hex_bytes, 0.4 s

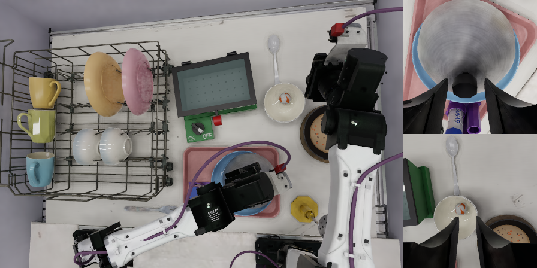R 146 667 185, -11 71 69, 99 15 0, 22. L -26 767 -82, 35 93 14, 38 -1 -93, 48. Camera 876, -19 98 8, 98 19 0

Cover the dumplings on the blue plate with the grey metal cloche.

800800800800800800C0E7CE8096598107CB803768
